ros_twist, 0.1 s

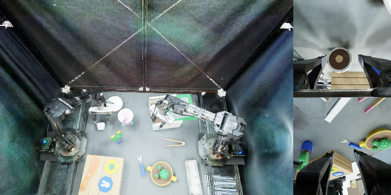R 99 -81 200, -32 16 -93, -63 -78 8, 33. L 159 286 30, -57 -1 -82, 1 -100 0, 65. Camera -210 -10 1220, 43 -1 -90, 2 -100 2

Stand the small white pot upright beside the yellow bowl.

right_twist: {linear: {x: 0.000, y: 0.000, z: 0.000}, angular: {x: 0.00, y: 0.00, z: 0.00}}
right_gripper: {position: 0.034}
left_twist: {linear: {x: -0.012, y: 0.003, z: 0.008}, angular: {x: -0.01, y: -0.03, z: 0.43}}
left_gripper: {position: 0.065}
